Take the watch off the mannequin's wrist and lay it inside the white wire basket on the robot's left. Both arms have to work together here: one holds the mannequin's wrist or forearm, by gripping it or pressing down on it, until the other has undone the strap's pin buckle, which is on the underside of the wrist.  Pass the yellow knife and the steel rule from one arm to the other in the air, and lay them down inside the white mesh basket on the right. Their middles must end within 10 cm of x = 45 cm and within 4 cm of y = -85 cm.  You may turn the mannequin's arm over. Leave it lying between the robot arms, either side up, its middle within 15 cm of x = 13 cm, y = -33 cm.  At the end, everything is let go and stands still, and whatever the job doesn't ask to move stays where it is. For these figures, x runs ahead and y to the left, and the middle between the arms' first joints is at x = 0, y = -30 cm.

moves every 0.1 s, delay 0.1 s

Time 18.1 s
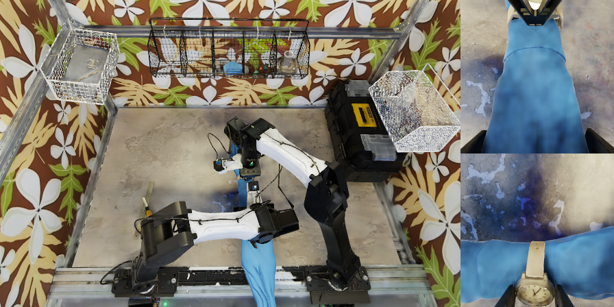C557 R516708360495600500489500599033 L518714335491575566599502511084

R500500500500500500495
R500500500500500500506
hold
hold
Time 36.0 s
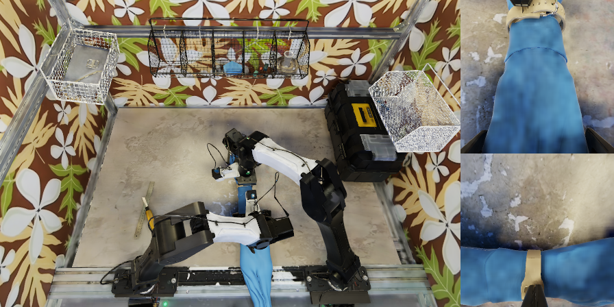C557 R513722360491600499489500599000 L518730335491574567599501512083

hold
hold
R501499499500500501521
R503498499500500501521
R503498499500500501514
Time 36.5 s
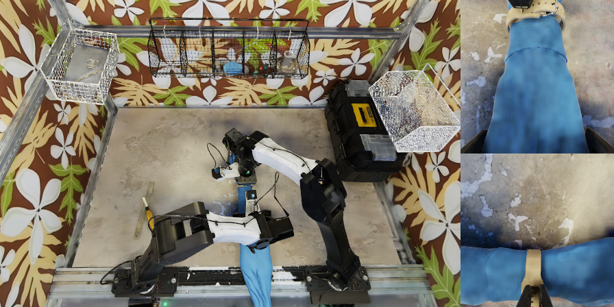C557 R513722360492600499489500599013 L518730335491574567599501512083

R503498499
R506499499500500500500
R509500500500500499500
R510500500
R508502500
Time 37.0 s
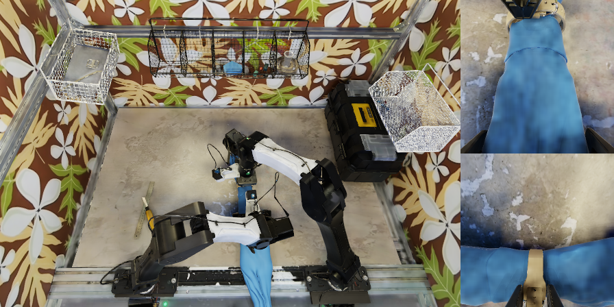C557 R514722359492600498489501599020 L518730335491574567599501512083

R507504501
R506502501
R506500501
R506500501
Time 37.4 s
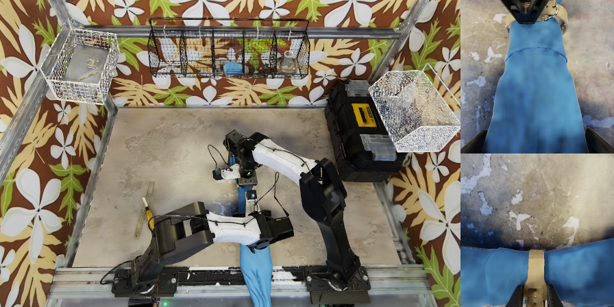C557 R514724359492600498489501599020 L518730335491574567599501512083

R506500501
R506499501
R506500501
R506500501
R505499501
R505499501
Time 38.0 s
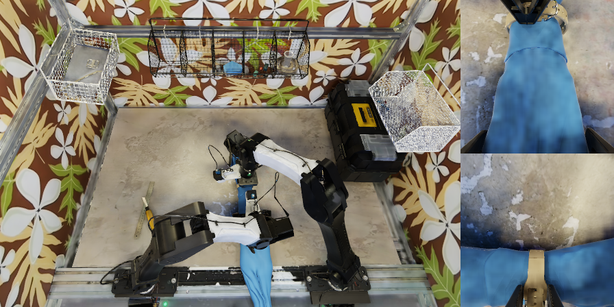C557 R514724359491600499488500599020 L518730335491574567599501512083

R504500500
R504499500
R504500500
R504500500
R504500500
R503499500
R503500500
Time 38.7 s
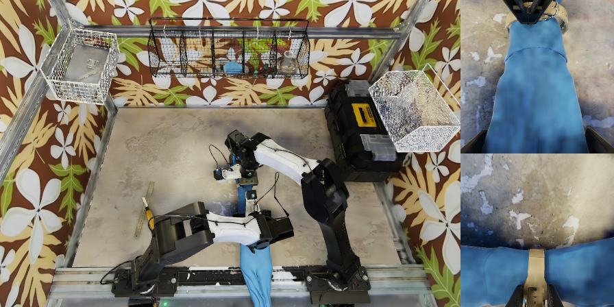C557 R515724359491600499488500599020 L518730335491574567599501512083

R502500499
R498499499
R496499499
R496499499
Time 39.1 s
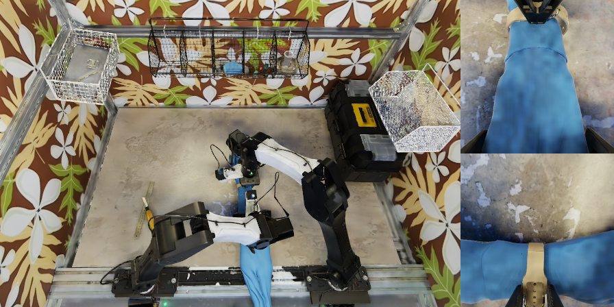C557 R517724360493600499489501599020 L518730335491574567599501512083

R497498499
R497498499
R497498499
R498498499
R498499499500500501496
R498499500
R498499500
R498500500
R498500499500500501495
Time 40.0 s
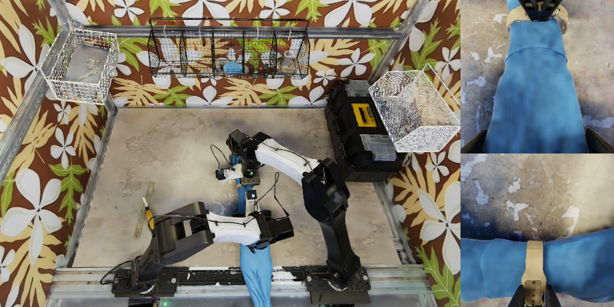C557 R517724360493600499489500599017 L518730335491574567599501512083

R498500499500500501495
R500500500500500500493
R500500500500500500494
R500500500500500500494
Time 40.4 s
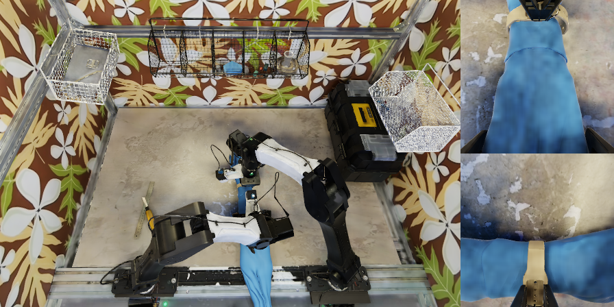C557 R517723360493600499489500599013 L518730335491574567599501512083

R500500500500500500495
R500500500500500500506
hold
hold
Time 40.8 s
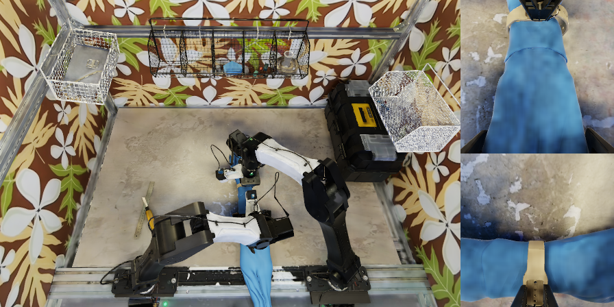C557 R517723360493600499490500599013 L518730335491574567599501512083

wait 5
R499498500499500508500
R498496500499500515500
R496493499498499522500
R495491499497499525500
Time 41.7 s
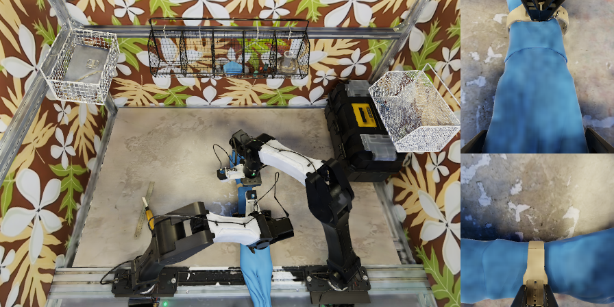C557 R517724359486599499490499599013 L518730335491574567599501512083

R495489499496499526500
R496487499496499527500
R497486499496499528500
R498484499496499528500
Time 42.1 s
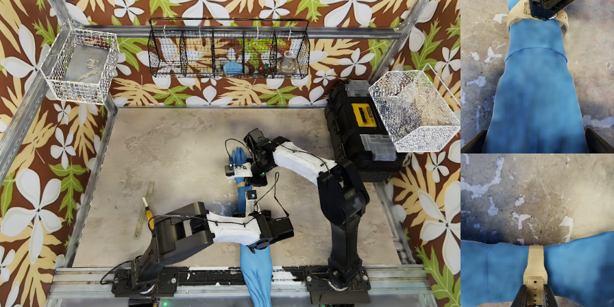C557 R517723359463593497490499600013 L518730335491574567599501512083

R499483499496499529500
R500482499496498529500
R502483499496499529500
R502483499497499529500
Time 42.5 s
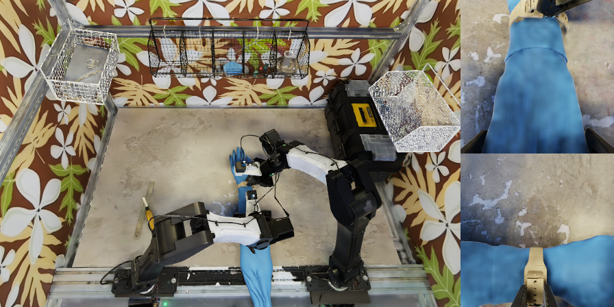C557 R519722360441580494490500600013 L518730335492574567599501511083

R502484499497499530500
R503485500497498530500 L498501501
R504486500496498530500 L498501501
R505489500496498530500 L498501501
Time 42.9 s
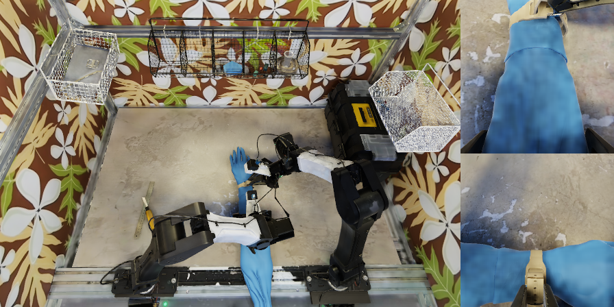C557 R520721360422562493491500600013 L518730335492574567599501511083

R503492500497499523500 L497501501
R501496500497498523500 L497501501
R500499500497498525500 L497501501
R499499499496497521500 L497501501
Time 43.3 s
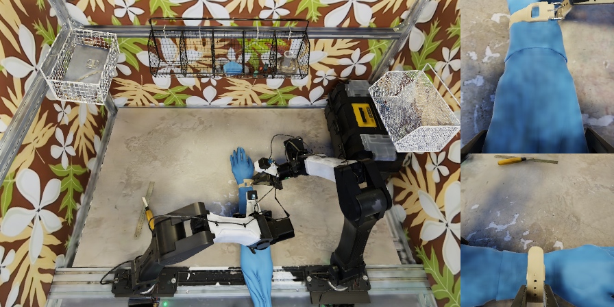C557 R523720360411545493491500600013 L518730335492574567599501511083

R500501500496498523500 L497501501
R500502501497498524500 L497501501
R500503500497498520500 L497501501
R499503500497498513500 L497501501
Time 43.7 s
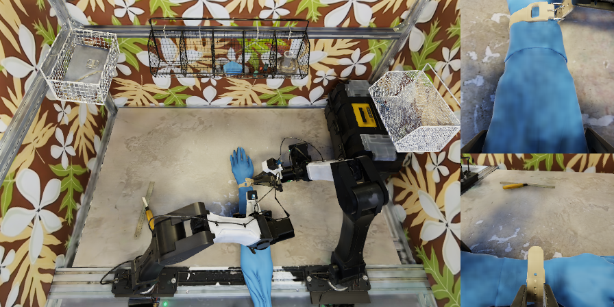C557 R523720360404528492491500600013 L518730335492574567599501511083

R498501501498498507500 L497501501
R498501500498498504500 L497501501
R498502500498498503500 L497501501
R498503500499498503500 L497501501
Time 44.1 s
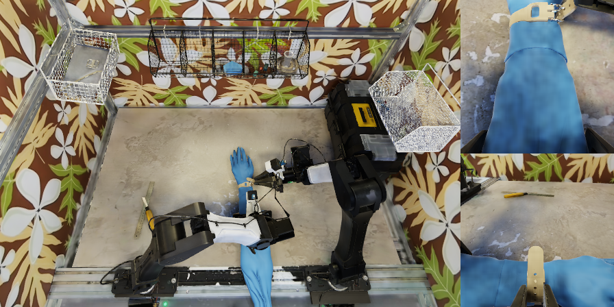C557 R523720360402519492492500600013 L518730335492574567599501511083

R498503500499498502500 L497501501
R499503500 L497501501
R499502500 L498501501
L497501501
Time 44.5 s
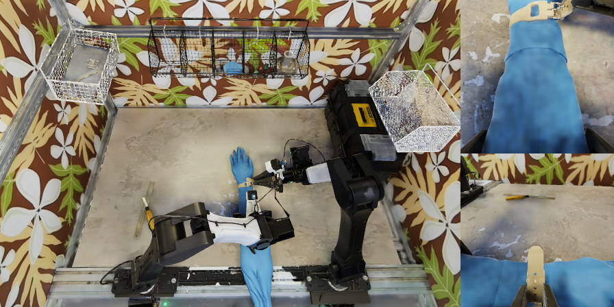C557 R523721360402517490490501600013 L518730335492574567599501511083

L497501501
L497501501
L497500501
L497501501
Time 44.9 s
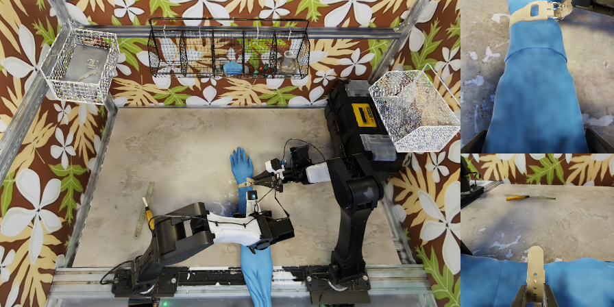C557 R523721360402517490490501599013 L518730335492574567599501511083

L497501501
L497500501
R500501500500500500517 L497501501
R500501500500500500517 L497501501
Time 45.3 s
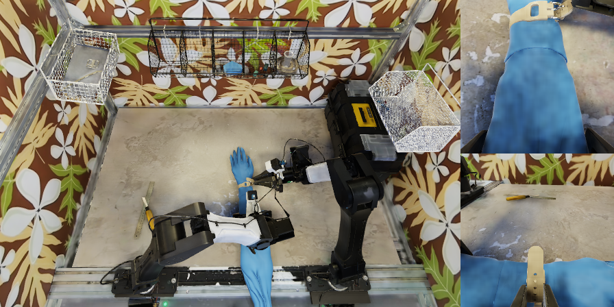C557 R523721360402517490490501599016 L518730335492574567599501511083

R500500501500501500511 L498500501
R500498502 L497501501
R500497502 L497501501
R500498500 L497501501
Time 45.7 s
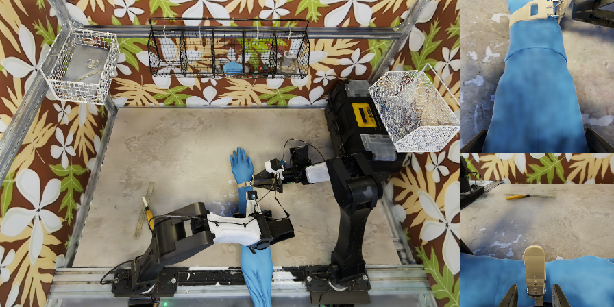C557 R523721360402517490490502599029 L518730335492574567599501511083

R502492499502500489500 L497501501
R503486499503500477500 L498500501
R504478500505499468500 L497501501
R505473498506499464500 L497501501
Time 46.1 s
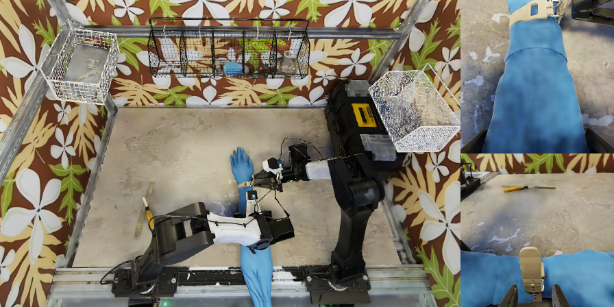C557 R523720361405528491491503600029 L518730335492574567599501511083

R507482493503499461500 L498501501
R509489492502500459500 L497501501
R508492492501501458500 L497501501
R507490493502501458500 L497501501
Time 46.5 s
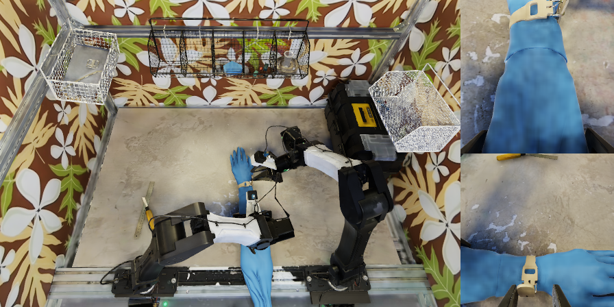C557 R522713362420560492489499599029 L518730335492574567599501511083

R506489493503502458500 L498501500
R507488494503503458500
R508491494502504457500 L498500500
R510496495500505456500 L498501500
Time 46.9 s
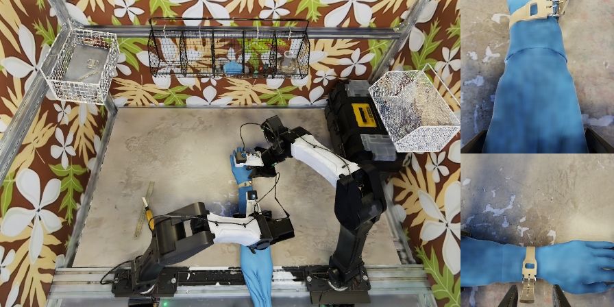C557 R518706361448585497486495599029 L518730335492574567599501511083

R515504495498505466500 L498501500
R520507494497505477500 L498500500
R523506493496504486500 L498500500
R518502498498504492500 L498500500
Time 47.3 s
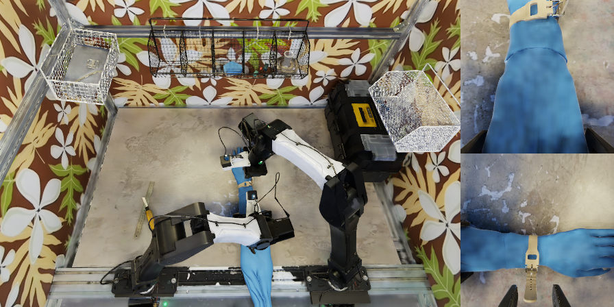C557 R517706360474597499486498599029 L518730335492574567599501511083

R511500501498503496500 L498500500
R508500502499502497500 L498500501
R506499501 L498501501
R503499502 L498500500
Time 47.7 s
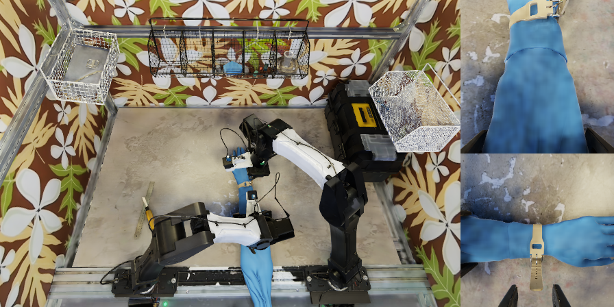C557 R519706359478598498488499599029 L518730335492574567599501511083

L498500500
hold
L498500500
L498501500
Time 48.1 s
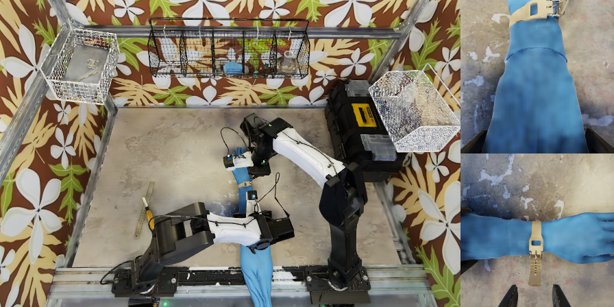C557 R520706360480598498489500599029 L518730335492574567599501511083

L498501500
R503506500499500509500 L498501500
R506512501498500518500 L498500500
R507516499498500518500 L498500500
R499509501501498517500 L498501500
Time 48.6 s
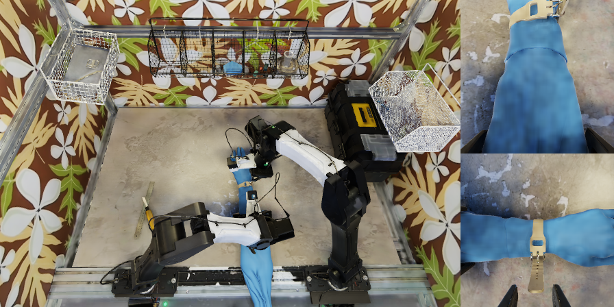C557 R524711359475597494492505600029 L518730335492574567599501511083

R488495503506496514500 L498501501
R484489500506495511500 L498500501
R489486498505496508500 L498500500
R491486497504496506500 L498501500
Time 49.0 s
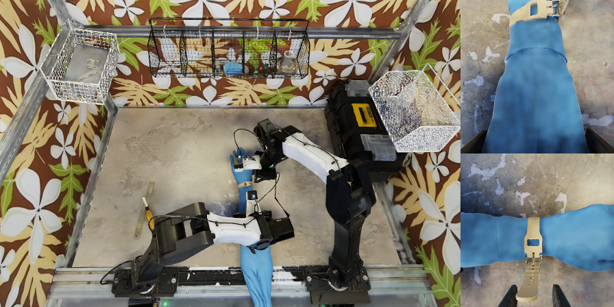C557 R525715361467594494493504600029 L518730335492574567599501511083

R493487495503497505495
R494488495503497505495 L498500500
R494490495502497504492 L498500500
R495495496501498503492 L498501500
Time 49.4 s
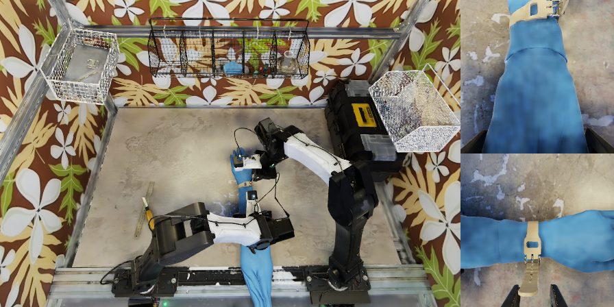C557 R524713361464593496491501600024 L518730335492574567599501511083

R497500497500499501492 L498500500
R500502498499500500492 L498500500
R501501500500500500493 L498501500
R501500500500500500494 L498500501
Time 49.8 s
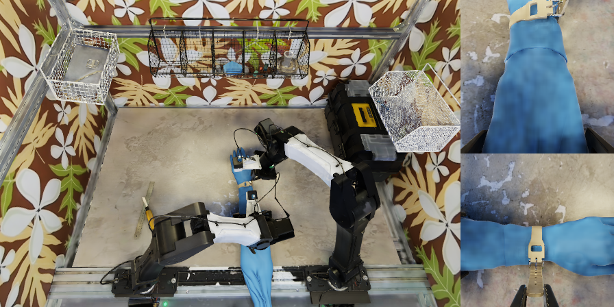C557 R523712360463593496489500599014 L518730335492574567599501511083

R501500500500500500495 L498500501
R501501500500500500495 L498500500
R501500500500500500506
hold
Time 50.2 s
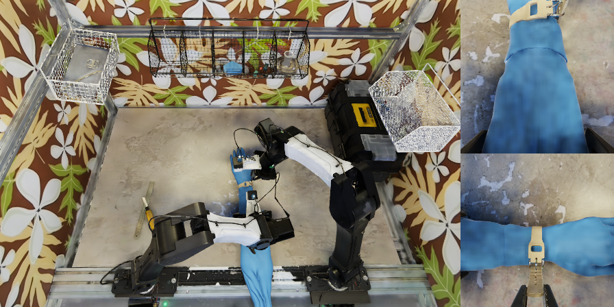C557 R523712360462593496489500599013 L518730335492574567599501511083

L498500500
L498501501
L498500501
L498500500
hold
L498501500
L498501501
L498501500
L498500500
hold
L498500500
R504501501499500507500 L498501500
R509502501498500515500 L498501500
R512503502497500521500 L498500501
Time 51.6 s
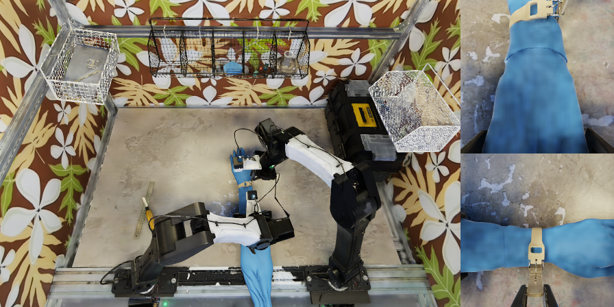C557 R523712360459591496489500599013 L518730335492574567599501511083

R512504502497500524500 L498500501
R506504501497499526500 L498500500
R503503501497499528500
R501502501497499529500 L498501500
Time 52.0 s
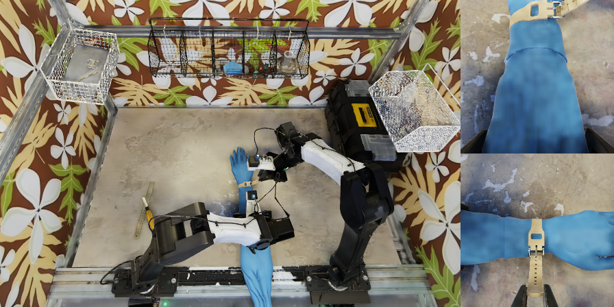C557 R529715361441581494490500600013 L518730335492574567599501511083

R500501501497498529500 L498500500
R500503501497498530500 L498501500
R500506501496498530500 L498501500
R501511501496498530500 L498500500
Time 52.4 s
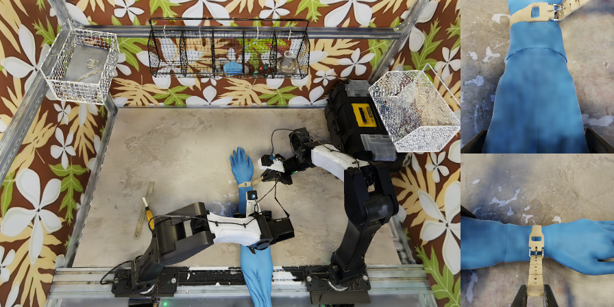C557 R531716361422562493491499600013 L518730335492574567599501511083

R500512501496498529500 L498500500
R499512500496498528500 L498501500
R498511500497498526500 L498501501
R498509500497499522500 L498500500
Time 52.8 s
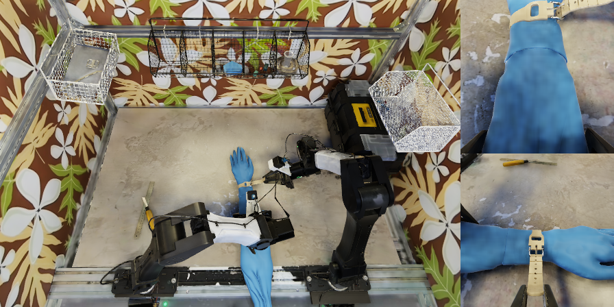C557 R533720361409540491490500600013 L518730335492574567599501511083

R498508499497499519500 L498500500
R499508499497499518500
R499510499497499517500 L498501500
R500512499497499516500
